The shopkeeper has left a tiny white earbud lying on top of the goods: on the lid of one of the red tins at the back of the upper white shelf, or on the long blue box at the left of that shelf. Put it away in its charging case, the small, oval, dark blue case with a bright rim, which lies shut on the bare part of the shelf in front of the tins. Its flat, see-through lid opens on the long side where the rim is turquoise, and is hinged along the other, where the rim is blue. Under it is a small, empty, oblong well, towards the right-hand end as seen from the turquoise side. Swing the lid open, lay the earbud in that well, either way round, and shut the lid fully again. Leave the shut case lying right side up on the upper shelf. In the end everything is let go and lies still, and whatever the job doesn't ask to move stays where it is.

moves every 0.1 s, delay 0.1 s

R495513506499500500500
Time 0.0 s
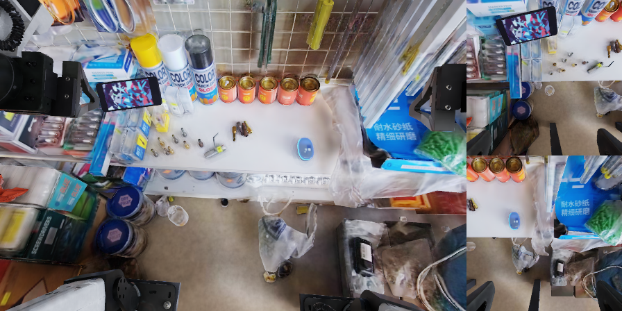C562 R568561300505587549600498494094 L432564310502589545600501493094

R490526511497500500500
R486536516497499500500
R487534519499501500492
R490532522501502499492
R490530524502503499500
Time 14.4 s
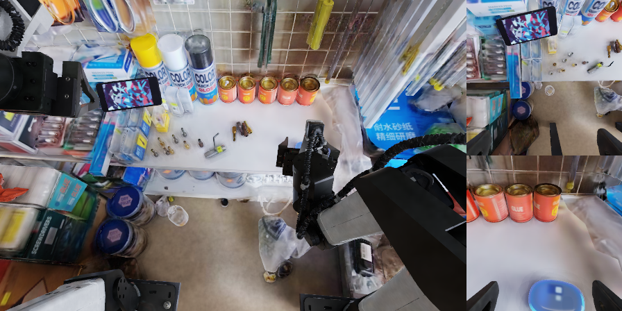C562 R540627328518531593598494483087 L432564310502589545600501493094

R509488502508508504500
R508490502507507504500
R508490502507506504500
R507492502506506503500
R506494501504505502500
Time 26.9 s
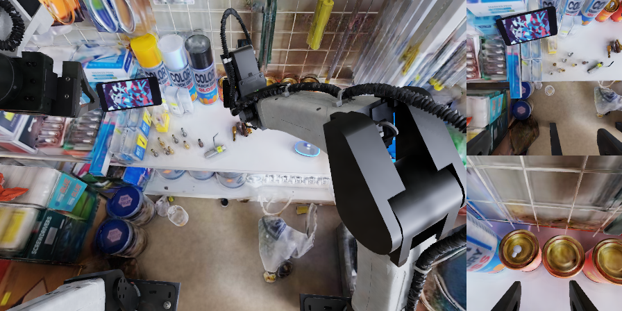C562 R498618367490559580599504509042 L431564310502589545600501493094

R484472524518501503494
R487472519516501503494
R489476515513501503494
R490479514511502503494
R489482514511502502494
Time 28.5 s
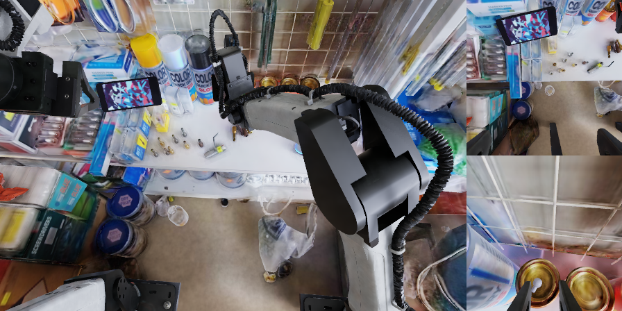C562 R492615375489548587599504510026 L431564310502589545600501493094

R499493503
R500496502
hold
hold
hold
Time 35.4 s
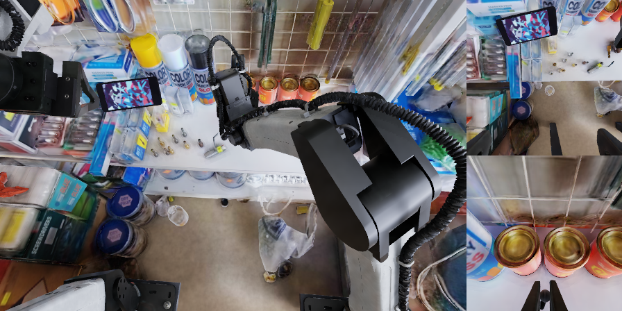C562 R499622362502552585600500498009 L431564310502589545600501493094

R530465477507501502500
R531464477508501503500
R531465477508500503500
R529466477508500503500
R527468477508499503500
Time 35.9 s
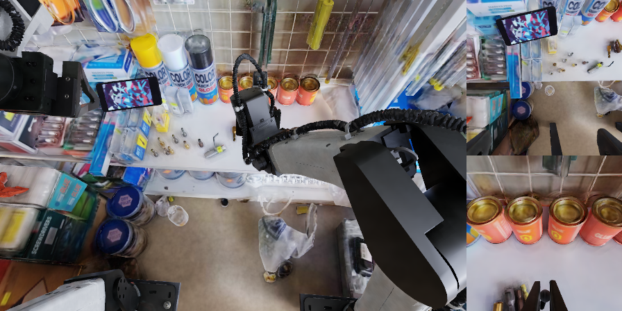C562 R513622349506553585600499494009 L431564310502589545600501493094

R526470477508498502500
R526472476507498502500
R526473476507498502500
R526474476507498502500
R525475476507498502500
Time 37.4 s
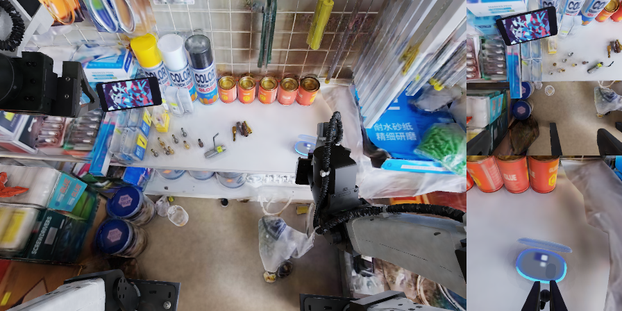C562 R544630322509553584600497491009 L431564310502589545600501493094

R498490512508496502500
R500495511506497501500
R501496509505497501500
R501495509505497501500
R501494508505497501500
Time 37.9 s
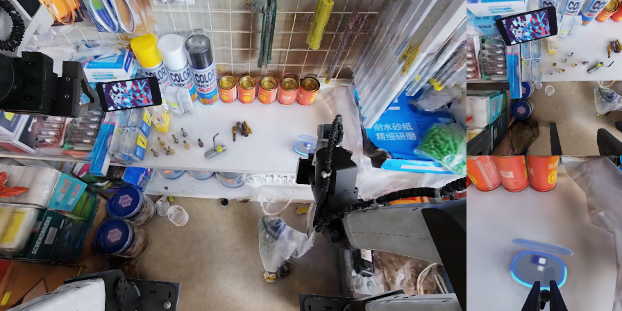C562 R545632324508551586600498492009 L431564310502589545600501493094

R500496508505497501500
R499494507505497500500
R499492507505497500500
R499489506505497501500
R499488506504497501500
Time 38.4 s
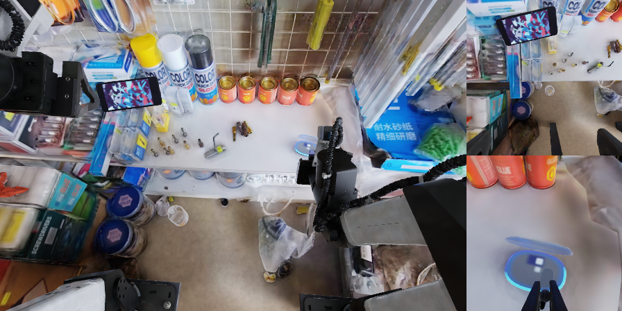C562 R546633325508550586600498492009 L431564310502589545600501493094

R498490505503498501500
R498490505503498500500
R498491504503498500500
R498491504503498500500
R499491504503499501500
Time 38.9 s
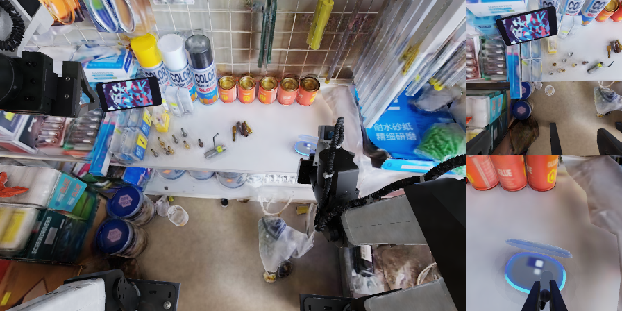C562 R546633325507550586600498493009 L431564310502589545600501493094

R499491504503500501500
R500492504
R500494503
R500497502
R500498502
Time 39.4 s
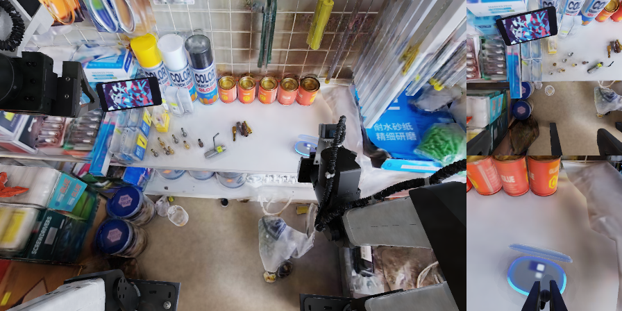C562 R546631325506548587600499494009 L431564310502589545600501493094

R500498502
R500498502
R500499502
R500499502
R499499501
R499499502
R499499501
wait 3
R501503502
R502505504
R502505504
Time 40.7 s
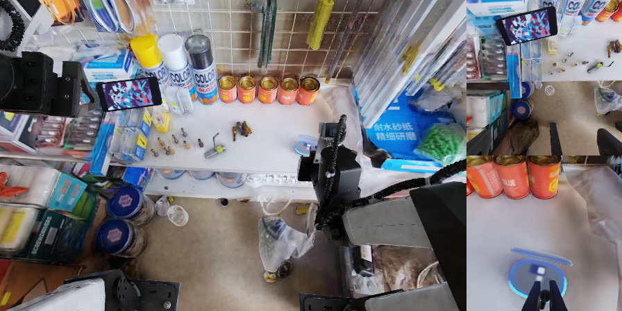C562 R546630327506547588600499494009 L431564310502590545600501493094

R503510504
R503514502
R503515502497500499500
R503514502
R503512502
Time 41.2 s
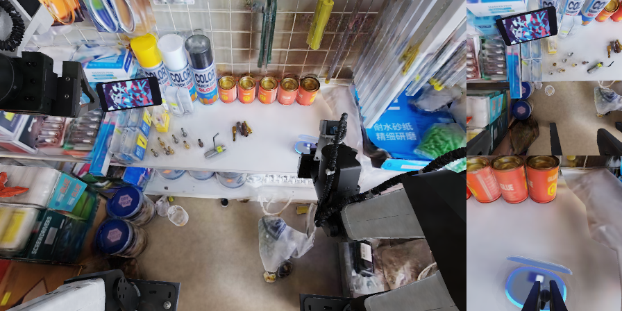C562 R546631328506546589600500493009 L431564310502590545600501493094

R503511502
R503511500
R502511500497499499500
R502511498497499499500
R502511498497499498500
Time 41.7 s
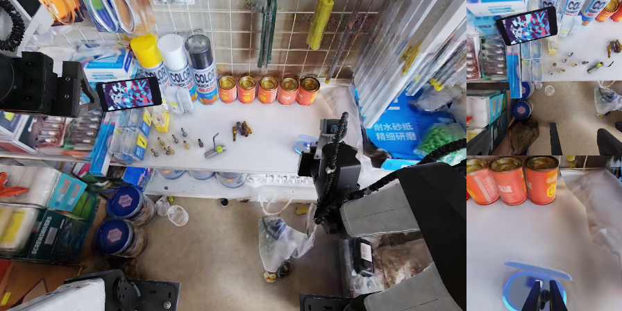C562 R546631330506545589600501493009 L431564310502590545600501493094

R502511498497499498500
R502512497496499498500
R501510497497500499500
R501506498
R500504499
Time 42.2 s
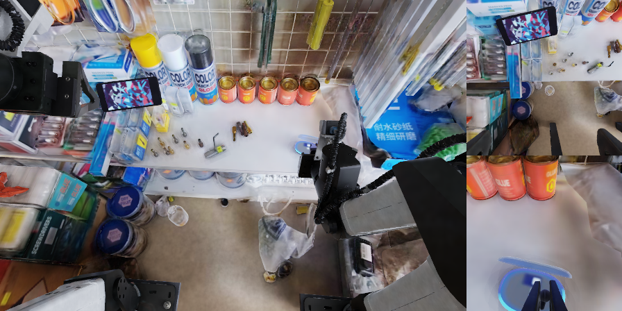C562 R547634329506547588600500494009 L431564310502590545600501493094

hold
hold
hold
hold
R500500500500500500509
R500500499500500500509
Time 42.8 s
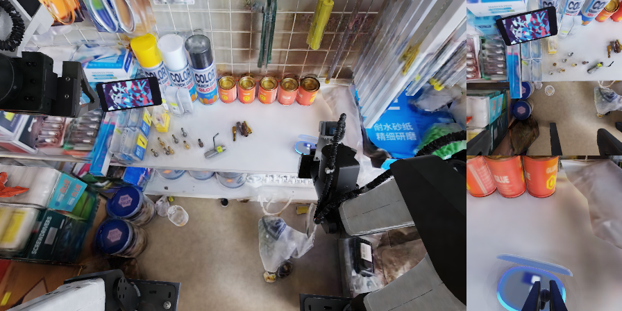C562 R547634329506547588600499494011 L431564310502590545600501493094

R499500499500500500506
hold
hold
hold
R499498494499500500506
R497495489499500500506
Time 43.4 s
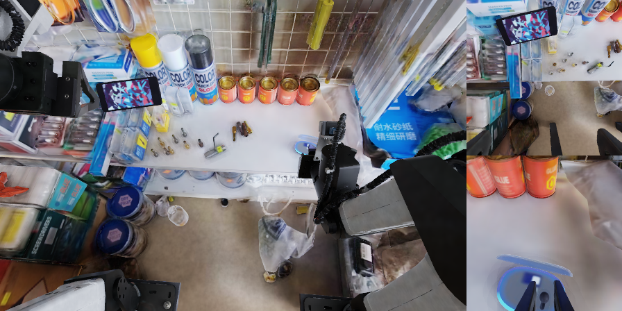C562 R547634329506547588600499494019 L431564310502590545600501493094

R495488481498501500500
R493482474496503500500
R495475478489508502500
R499475482482514503500
R508485499476518503500
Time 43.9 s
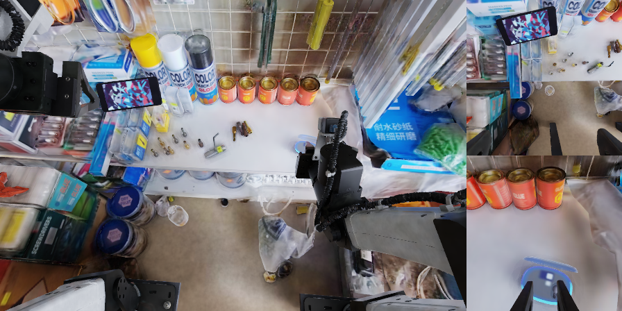C562 R542622326505547588600502493022 L431564310502590545600501493094

R513495510474518502500
R517512506474516500500
R518525500476513499500
R520529498479512499500
R519523501483510499500
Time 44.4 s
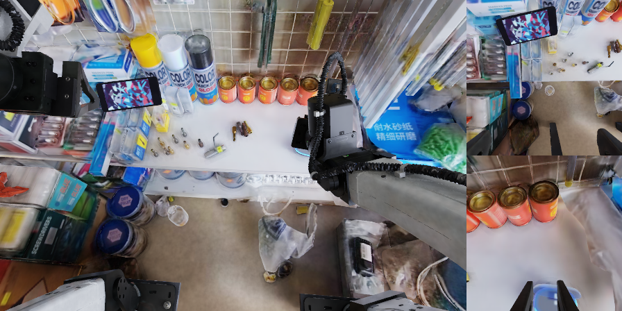C562 R543618335514563577598503479022 L431564310502590545600501493094

R515513504488509499500
R512508501492507499500
R510510498493506499500
R510513495494505499500
R510514496495505499500
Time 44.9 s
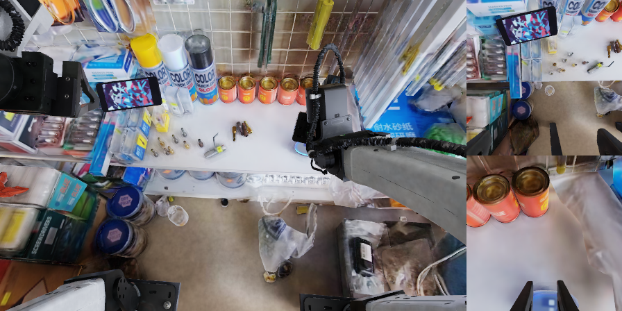C562 R545621338517568571597502475022 L431564310502590545600501493094

R509512497496504499500
R508511499497504499500
R508509499498504499500
R507506499499504499500
R507502499500503499500
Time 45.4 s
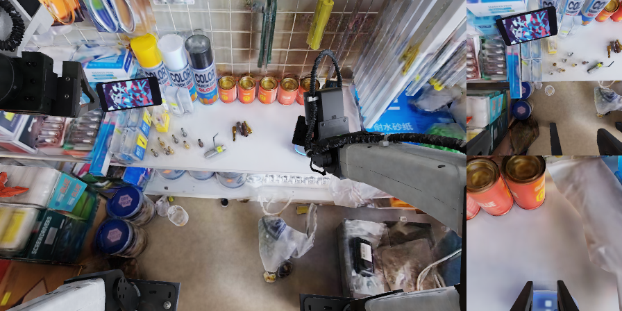C562 R546625338518570569597500474022 L431564310502590545600501493094

R507501499500503499500
R507502498499503499500
R507503497498503499500
R507503497498503499500
R505503497498503499500
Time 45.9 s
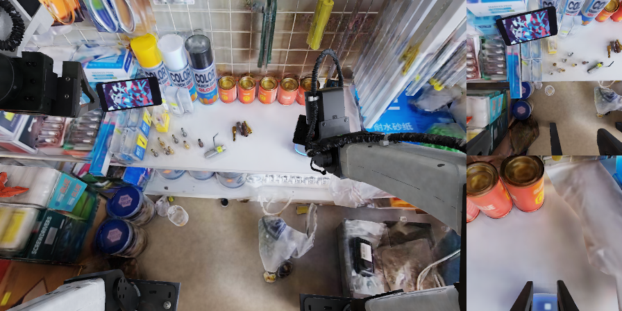C562 R547624338519569569596501473022 L431564310502590545600501493094

R503503497
R502503497
R501502497
R500502498
hold
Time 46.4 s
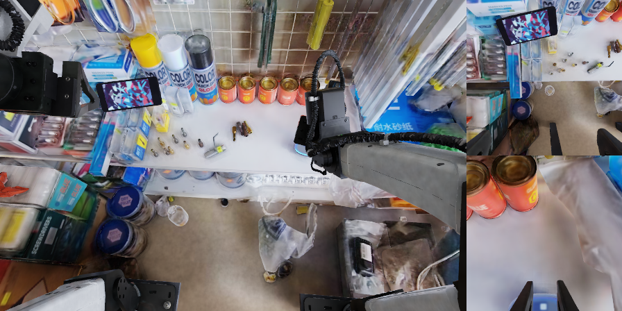C562 R548625337521570568596500471022 L431564310502590545600501493094

hold
hold
R499498501
R499498502
R499498502
R499498502
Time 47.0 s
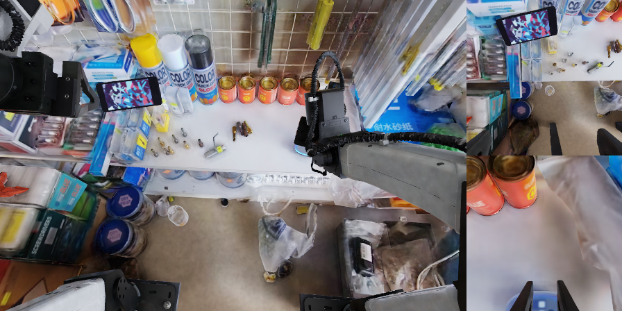C562 R548625337521571567596499471022 L431564310502590545600501493094

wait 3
R497503496
R495507492
R494512485
R493516480
R494515481
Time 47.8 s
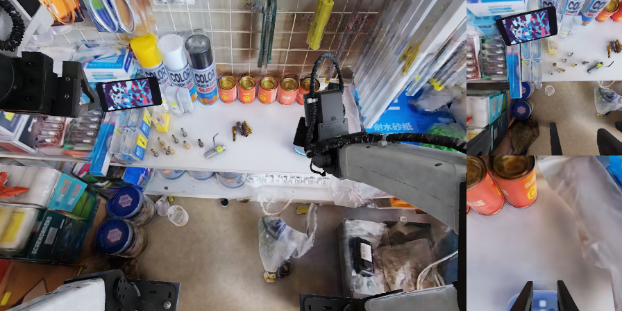C562 R547628335521571567596499471022 L431564310502590545600501493094

R495511485
R496507489503500501500
R496507490503500501500
R496505491503500501500
R496505492503500501500
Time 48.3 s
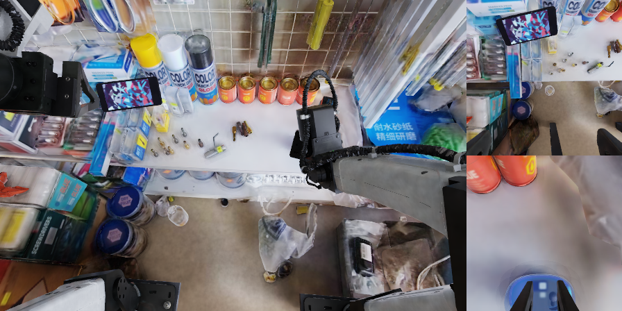C562 R545631331521572566596499471022 L431564310502590545600501493094

R496506492
R497507491
R497508491
R497510491
R498509492
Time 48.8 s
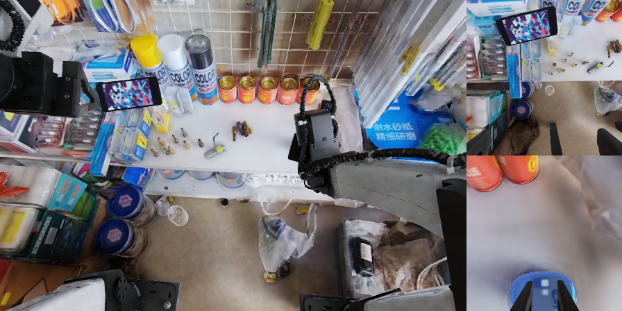C562 R544632330521570568595500470022 L431564310502590545600501493094

R498508493
R499507493
R499507493
R499507493
R499507493
R499506493
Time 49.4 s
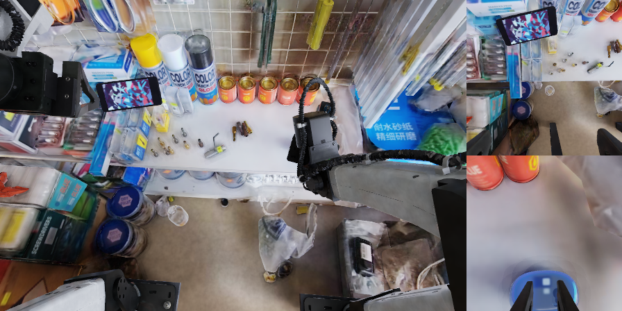C562 R544633330521570568596500470022 L431564310502590545600501493094

R500504496
R500501498
R500501499
R500501499
hold
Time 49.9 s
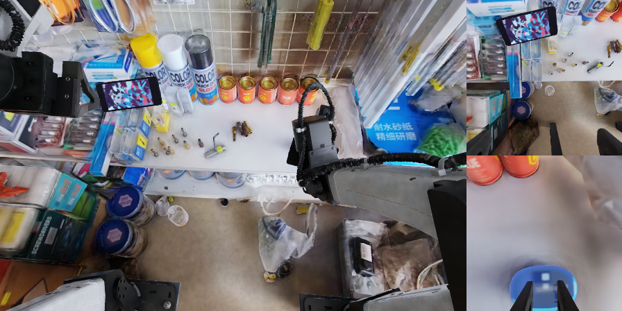C562 R544634329521570568596500470022 L431564310502590545600501493094

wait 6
R500498499
R500495499
R497478490499500499536
R494461481499500499536
R490445469500500500540
R490435463502501500537
R496454472501502500526
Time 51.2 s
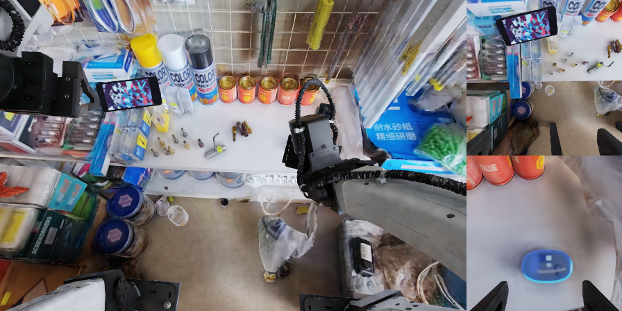C562 R539620320518569570596501473090 L431564310502590545600501493094

R502476483498503499508
R507491494497504499500
R505491499499503499500
R503487504
R502485506503502500500
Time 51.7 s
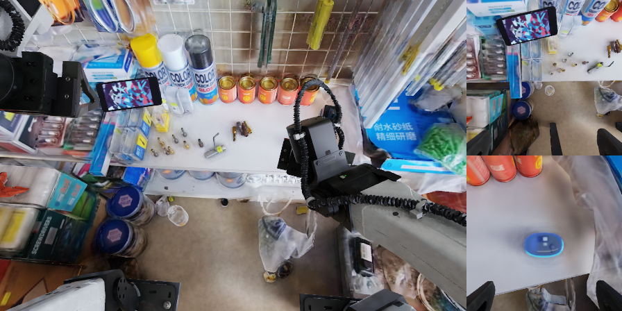C562 R540619316521572566596498472094 L431564310502590545600501493094

R501486506503501501500
R501490504
R501494501
R500496501
R500496501
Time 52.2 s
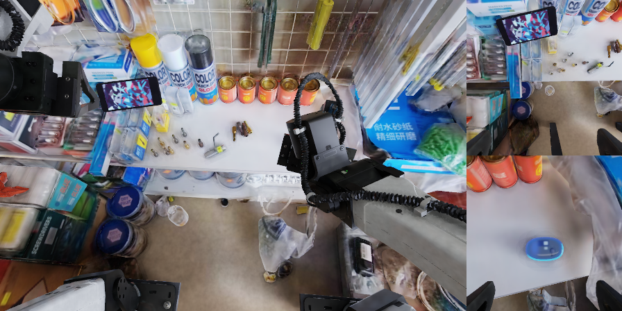C562 R540616317521571567596499471094 L431564310502590545600501493094

R500497501
R500498501
hold
hold
hold
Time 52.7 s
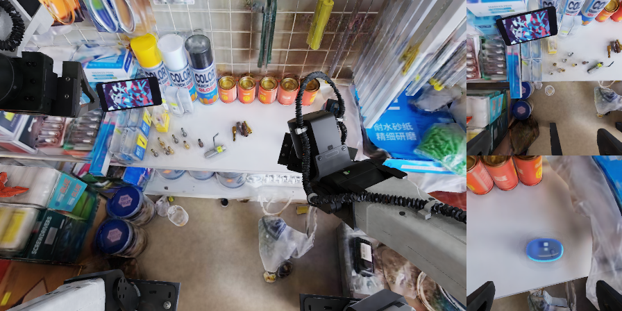C562 R540615317521570568596500471094 L431564310502590545600501493094

hold
hold
hold
hold
hold
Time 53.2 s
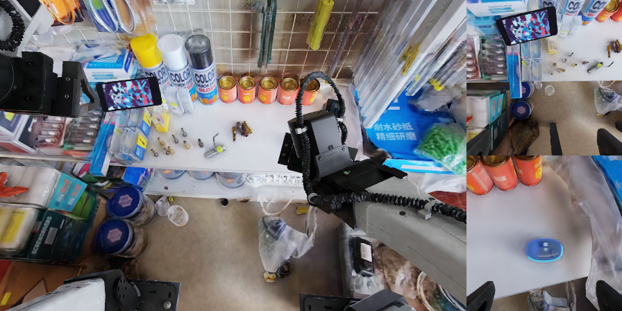C562 R540615317521570568596500471094 L431564310502590545600501493094

hold
hold
hold
hold
hold
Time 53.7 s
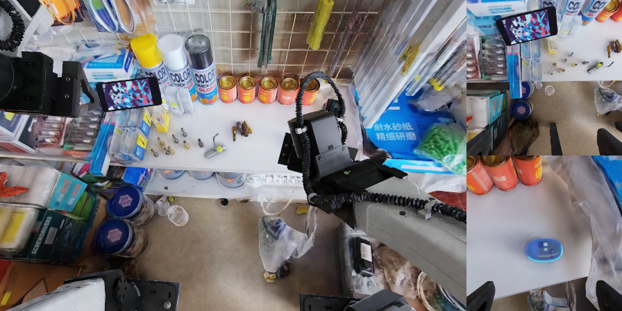C562 R540615317521570568596500471094 L431564310502590545600501493094

done
